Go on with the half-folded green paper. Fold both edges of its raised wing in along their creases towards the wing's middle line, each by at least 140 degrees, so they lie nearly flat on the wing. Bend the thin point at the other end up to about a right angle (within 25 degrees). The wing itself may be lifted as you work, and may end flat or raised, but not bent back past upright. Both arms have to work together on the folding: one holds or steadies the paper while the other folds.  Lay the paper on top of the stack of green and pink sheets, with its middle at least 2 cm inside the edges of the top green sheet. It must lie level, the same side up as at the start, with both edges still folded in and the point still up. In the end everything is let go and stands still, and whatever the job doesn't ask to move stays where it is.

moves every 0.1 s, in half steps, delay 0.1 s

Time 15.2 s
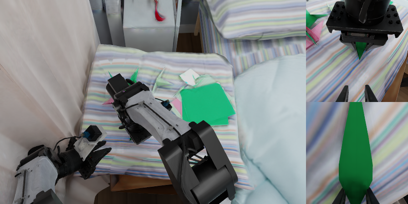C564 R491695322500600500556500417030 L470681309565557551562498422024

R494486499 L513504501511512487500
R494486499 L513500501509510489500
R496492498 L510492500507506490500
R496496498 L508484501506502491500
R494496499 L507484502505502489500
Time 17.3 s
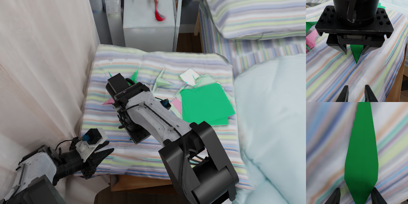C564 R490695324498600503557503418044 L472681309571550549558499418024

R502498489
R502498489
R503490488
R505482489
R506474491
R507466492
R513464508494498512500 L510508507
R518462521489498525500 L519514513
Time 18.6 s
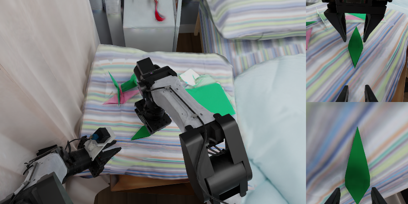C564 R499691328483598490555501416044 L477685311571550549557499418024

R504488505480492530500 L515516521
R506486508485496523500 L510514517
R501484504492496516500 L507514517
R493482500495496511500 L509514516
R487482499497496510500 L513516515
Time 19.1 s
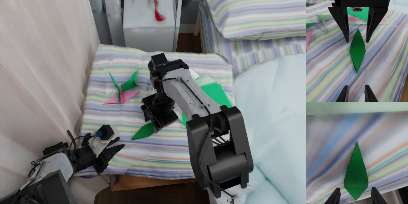C564 R501691328472594481557500418044 L479686314571549550558499418024

R490484503499498508500 L513516515
R491486504499498506500 L509516516
R492488503 L505512514
R497494502 L500510510
L500508507
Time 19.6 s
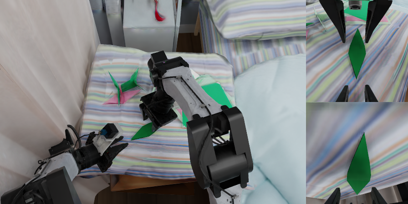C564 R500689329470593480558502418044 L481687315571549549558499418024

L501508504
L501508504
L501508504
L501506504
L500504503
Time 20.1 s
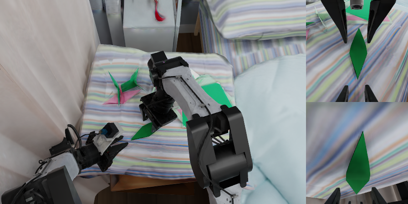C564 R499689328470593479558501418044 L482688316571550550558499419024

hold
hold
hold
hold
R501504502501500502460 L507504502
R503508500501502502460 L513508508501504502500
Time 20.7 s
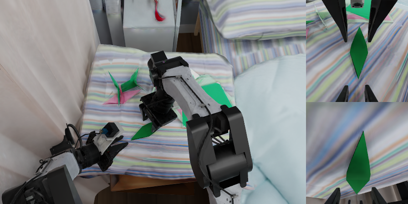C564 R499689328469593479558501418024 L481689316570551550558499419024

R504512499501502502476 L517512510
R503516498 L517514510
R504518495 L515514511501502502500
R505518494 L515514511503504500500
R505518494 L514512512
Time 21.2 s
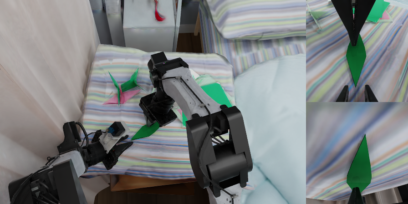C564 R499690329469593480558502418000 L485691317572551547556499417024

R505520494 L512508513
R505520496 L512502513
R505522496 L512502513
R505524496 L511502512
R505526496 L511502512
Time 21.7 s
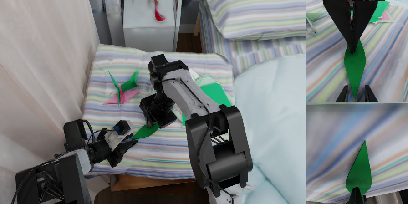C564 R499692328469593480558502419000 L489693319573551546554499416024

R505528496 L506500508
R505528494 L502500506
R505522494 L498500504
R505520494
R505520494
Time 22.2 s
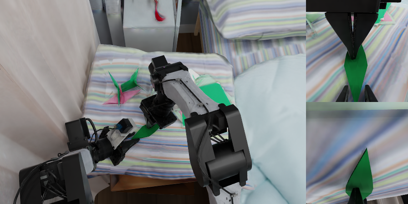C564 R499694329468593480558502418000 L490693320572551547555499416024

R505520494
R505520494
R505520494
R505520494
R508520494
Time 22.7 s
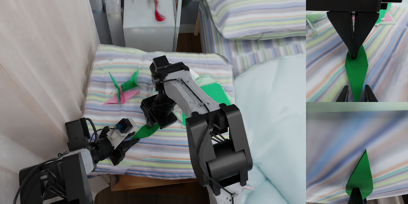C564 R499694329467592480557503418000 L490693321572551547555500416024

R509520496
R509520496
R508520494 L500502500500500500495
R508520494 L500502500500500500495
R509520496 L500500500500500500495
R508520494 L500500500500500500495
R509520496 L500500500500500500495
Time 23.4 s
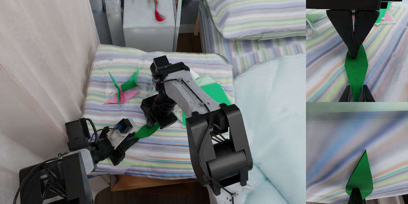C564 R499694329466592480557503418000 L490693321572551547555500416018

R509520496 L500500500499500498495
R509520496 L500500500499500498495
R508520494 L499500498499500498495
R508520494 L500492500499500498509
R508520494 L503486500
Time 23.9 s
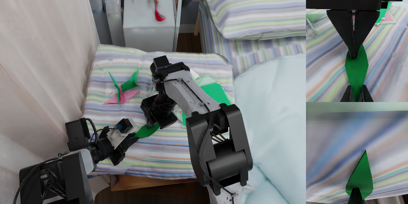C564 R499694329466592480557503418000 L490693321572551547555500416016

R509520496 L506480501
R508520494 L504474502
R508520494 L508466507
R509520496 L511460509
R509520496 L517454513
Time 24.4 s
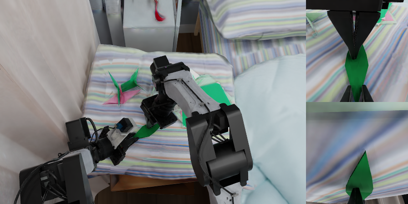C564 R499694329466592480557503418000 L490693321571552547556499417016

R509520496 L519452513
R509520496 L519456513505504496500
R509520496 L517460513506506495500
R509520496 L515464511509506496500
R509520496 L515466511509506496500
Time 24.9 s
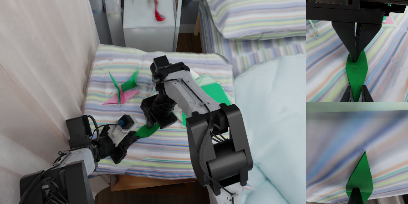C564 R499694329466592480557503418000 L490691321570554547557497418016

R509520496 L515466511509506496500
R509520496 L515468511510506497500
R509520496 L513470511509506496500
R509520496 L510478507508506497500
R509520496 L502490503
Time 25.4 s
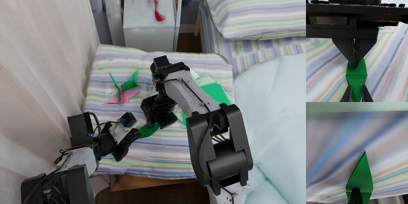C564 R499694329466592480557503418000 L492687322572552547555499416016

R509520496 L496500498
R509520496 L493504498
R509520496 L493504498
R509520496 L495504496
R509520496 L498504497
R509520496 L498504497
R509520496 L498504497
R509520496 L498504497
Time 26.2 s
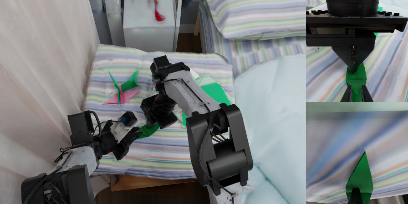C564 R499694329466592480557503418000 L493686323573551546554500416015

R509520496
R509520496
R509520496
R509520496 L500502500498498501514
R509520496 L500502500498498501512
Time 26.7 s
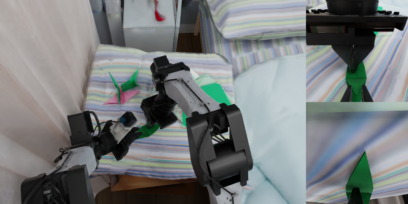C564 R499694329466592480557503418000 L493686322573551546554499416018

R508520494 L500502500500498500506
R509520496
R509520496
R509520496 L498498504
R509520496 L490506500
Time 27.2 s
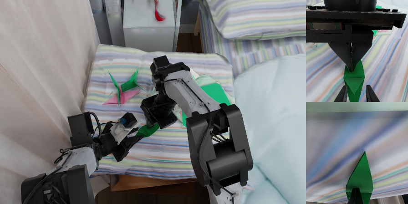C564 R499694329466592480557503418000 L493687322573551546554498416028

R509520496 L481514494
R509520496 L480524490
R509520496 L484532492
R509520496 L501536494
R509520496 L509536499
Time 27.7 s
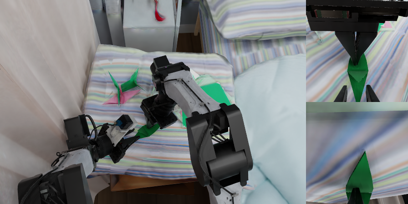C564 R499694329466592480557503418000 L490689321571551548556500417028

R509520496 L514526505
R509520496 L515516511
R509520496 L520512510
R509520496 L520512510
R509520496 L515516507
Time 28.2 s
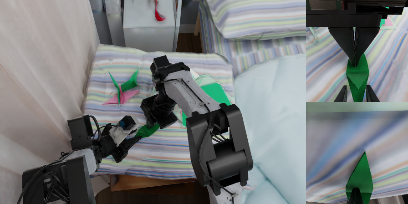C564 R499694329466592480557503418000 L492690323572550548555502416028

R509520496 L512518506
R509520496 L512518506493500500500
R509520496 L511520505493500500500
R509520496 L505520504494498502500
R509520496 L502518503
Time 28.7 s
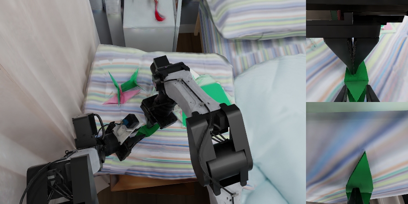C564 R499694329466592480557503418000 L494690324573549548554501416028

R509520496 L501518502
R509520496 L501518502
R509520496 L501518502
R509520496 L500518500
R509520496 L500516500
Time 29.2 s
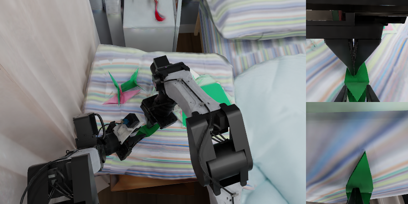C564 R499694329466592480557503418000 L495691324573549548555500416028

R509520496 L500516500
R509520496 L500516500
R509520496 L496512498495500504508
R509520496 L492508493495498504508
R509520496 L494506495497500502505
R509520496 L493502498
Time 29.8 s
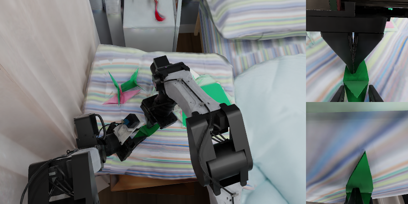C564 R499694329466592480557503418000 L494692324572551547555499417035

R509520496 L497502500
R509520496 L501504502
R509520496
R509520496
R509520496
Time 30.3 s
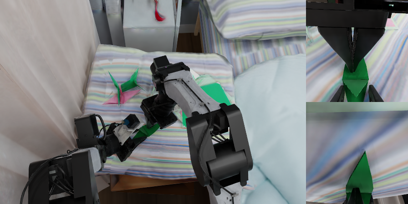C564 R499694329466592480557503418000 L494693323572551547555498417035

R509520496
R509520496
R509520496
R509520496
R509520496
R509520496 L500496503500500500492
R509520496 L501496504500500500492
R509520496 L502496506500500500495
R509520496 L504498502
